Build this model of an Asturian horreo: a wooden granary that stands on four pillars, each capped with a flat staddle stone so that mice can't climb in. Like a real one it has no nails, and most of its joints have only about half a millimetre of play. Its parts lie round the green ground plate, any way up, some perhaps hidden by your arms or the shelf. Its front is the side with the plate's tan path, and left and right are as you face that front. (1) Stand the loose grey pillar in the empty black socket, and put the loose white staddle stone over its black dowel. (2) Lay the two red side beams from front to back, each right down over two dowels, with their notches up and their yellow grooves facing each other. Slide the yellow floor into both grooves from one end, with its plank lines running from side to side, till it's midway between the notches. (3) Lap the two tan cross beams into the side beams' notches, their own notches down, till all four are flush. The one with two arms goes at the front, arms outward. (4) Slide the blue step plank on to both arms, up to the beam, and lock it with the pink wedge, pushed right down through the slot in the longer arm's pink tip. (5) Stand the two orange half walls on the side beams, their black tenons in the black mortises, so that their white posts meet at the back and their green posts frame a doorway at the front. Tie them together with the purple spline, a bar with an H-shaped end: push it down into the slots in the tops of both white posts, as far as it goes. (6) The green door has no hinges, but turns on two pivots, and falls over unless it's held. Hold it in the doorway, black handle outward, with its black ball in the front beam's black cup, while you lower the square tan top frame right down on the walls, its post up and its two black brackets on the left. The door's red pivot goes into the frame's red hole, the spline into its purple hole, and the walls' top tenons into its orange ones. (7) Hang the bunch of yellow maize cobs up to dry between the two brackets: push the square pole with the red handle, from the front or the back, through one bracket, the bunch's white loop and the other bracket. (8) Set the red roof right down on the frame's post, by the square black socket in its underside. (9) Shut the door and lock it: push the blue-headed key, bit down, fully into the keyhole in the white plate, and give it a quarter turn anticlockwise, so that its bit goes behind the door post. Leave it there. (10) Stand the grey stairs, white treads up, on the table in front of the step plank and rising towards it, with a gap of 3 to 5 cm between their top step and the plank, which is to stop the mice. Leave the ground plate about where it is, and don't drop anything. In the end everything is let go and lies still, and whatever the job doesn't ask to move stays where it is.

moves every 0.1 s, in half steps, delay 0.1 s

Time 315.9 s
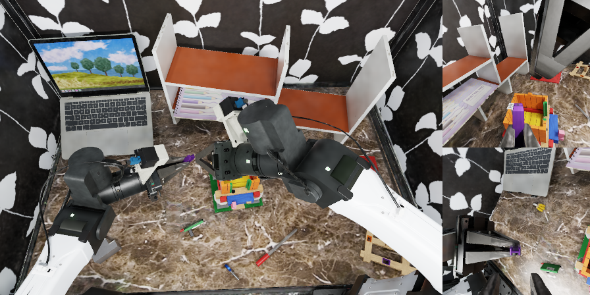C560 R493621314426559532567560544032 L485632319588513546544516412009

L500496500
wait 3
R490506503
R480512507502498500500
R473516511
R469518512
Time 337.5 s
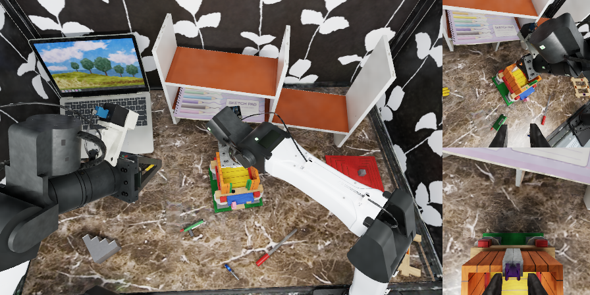C560 R510662339492588547599500517027 L471611307549566557587463467023

R371422447494474544540 L499496480482490505500
R347452438485468547540 L497512488486494505500
R367520413466468534540 L495526490486496505500
R383566396453470521525 L496522492488498505500
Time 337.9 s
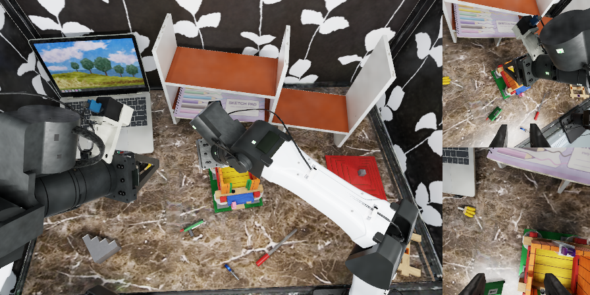C560 R490649330465584542592522532070 L471608305547569555588462471023

R428608380444476503514 L498518494490498505500
R467624372440482491505 L500514498494498504500
R509636370448488469500 L500506498
R535642376454490453500
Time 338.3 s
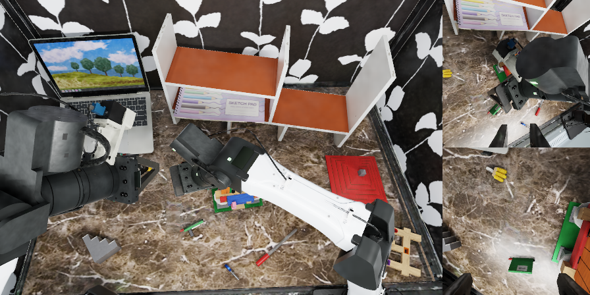C560 R482663313463591517588529537084 L471611304545572553589463474023

R528634397479486439500
R517628417498480432500
R497612450507484450500
R483592481509490472500
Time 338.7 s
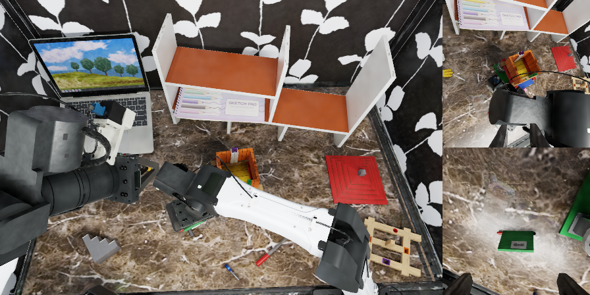C560 R481682297487599508588508546084 L471611304545572553589463474023

R500568504505498484500
R509560513503502488500
R516552509499502488500
R520546505499502488500
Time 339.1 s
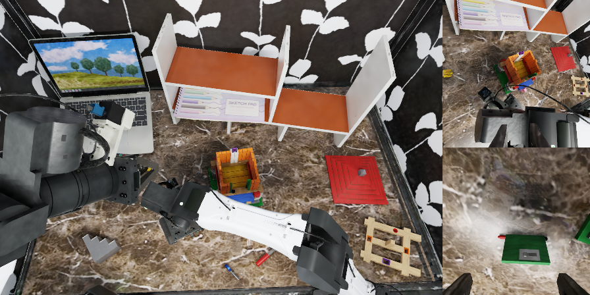C560 R479687296489599510587505549084 L471610304545572553589463474023

R518538505499502488500 L502504502
R518534505499502488500
R518530505499502488500
R518530505499502488500
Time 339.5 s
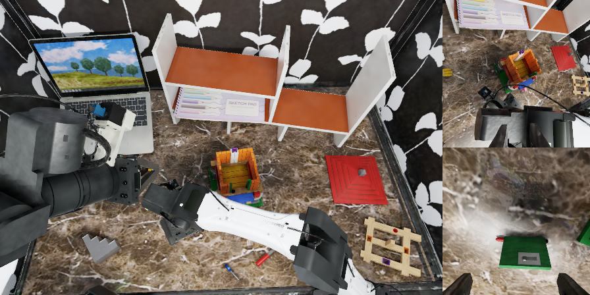C560 R480689296490599510587504549084 L471611304545572553589463474023

R518526505499502490500
R516518503498502492500
R512508501
R506502500
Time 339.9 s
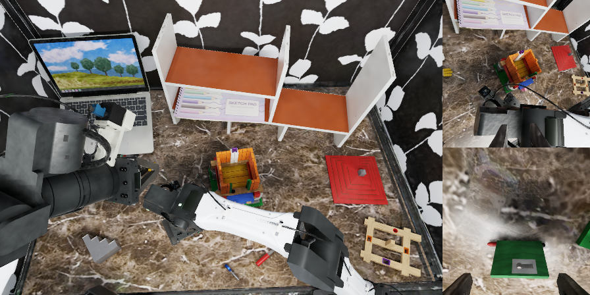C560 R481692297493599510588502548084 L471611304545572553589463474023

hold
hold
hold
hold
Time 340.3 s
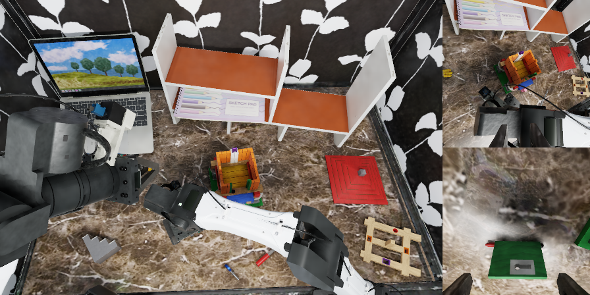C560 R481692297493599510588501548084 L471611304545572553589463474023

hold
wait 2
R500514502498500500491
R500526504498500500491
R502534506498500500493
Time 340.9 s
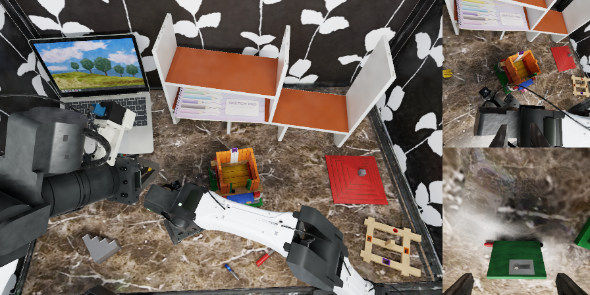C560 R482693297495599509588500548076 L471611304545572553589463474023

R500534504
R496526506
R492518504500498504500
R490516503
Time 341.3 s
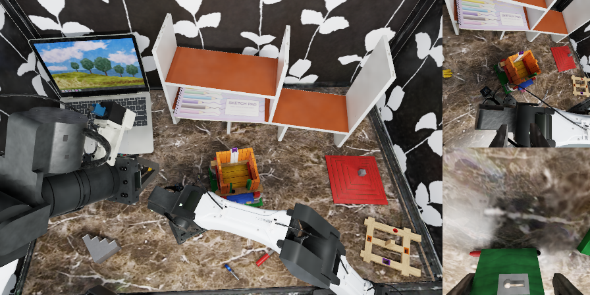C560 R483698297497600508588499547075 L471611304545572553589463474023

R490518503
R492522504
R494518502
R494512502
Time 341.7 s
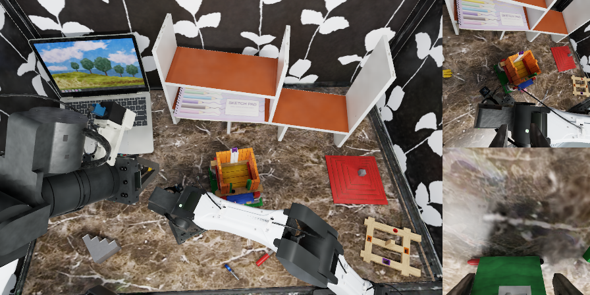C560 R483701298497600508588499547075 L471611304545572553589463474023

R492506502
R492502502
R494502502
R494502502
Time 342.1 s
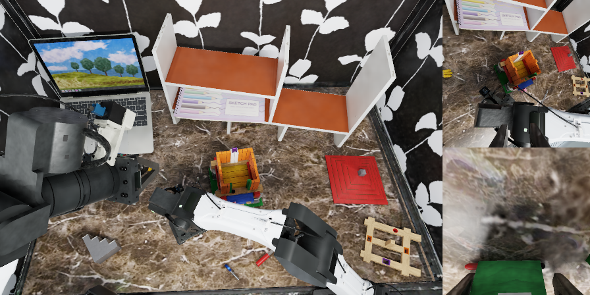C560 R483701298497600509588499548075 L471611304545572553589463474023

R494502500
R496502498
hold
hold
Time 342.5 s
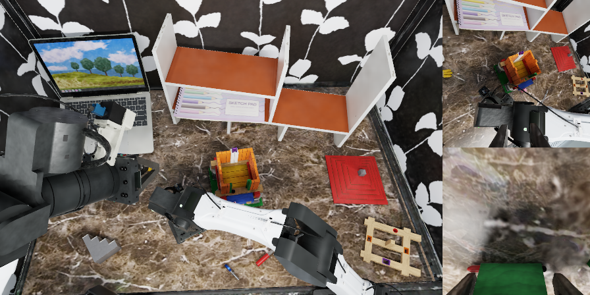C560 R482701298495600509588500548075 L471611304545572553589463474023

hold
hold
R500500498500500498469
R500500500500500498469
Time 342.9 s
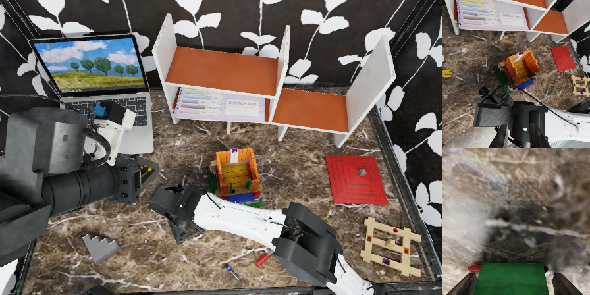C560 R482701298495600508588500548064 L471611304545572553589463474023

R500500500500500500480
R498498500502500500486
R498498500502500500486
R500498500500500500486
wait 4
R500470494498504500490
R501442490494508502490
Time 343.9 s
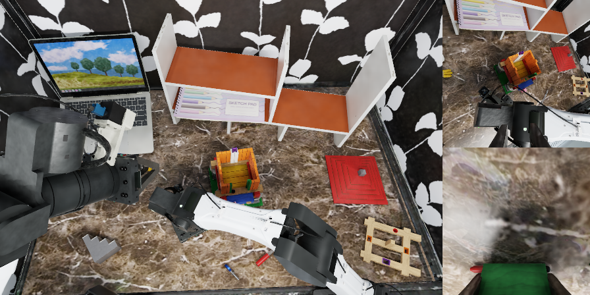C560 R482701298495600508588500548058 L471611304545572553589463474023

R472398502486526529490
R445362519481544559490
R438330535473558583490
R433296552471566601490
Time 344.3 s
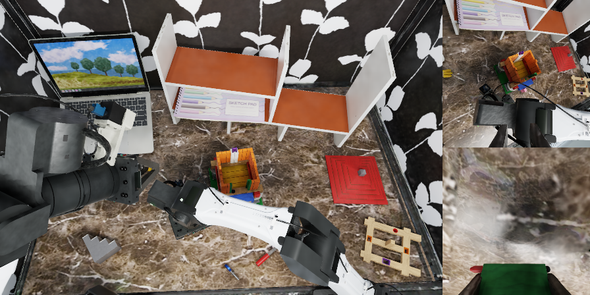C560 R478691299482598501593516533058 L471611304545572553589463474023

R445280553466564606490
R453280548462560608490
R470280538458550608490
R482274533456542610490
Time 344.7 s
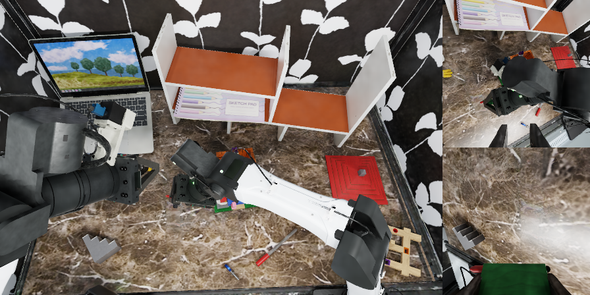C560 R475665310440580501580560496058 L471611304545572553589463474023

R502274528458532608490
R519272523462524606490
R527308513469514590490 L515506525506500498500
R530340506476508575490 L529514550510498495500
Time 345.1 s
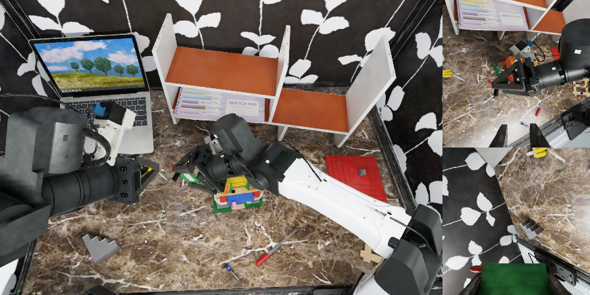C560 R480643317413548504544583466058 L471611304545572553589463474023

R528392500483504553490 L541534560510498495500
R528430498490502538490 L543542562508498496500
R518440493497500526490 L535544548504498498500
R511438491505498522490 L526540533500498500500
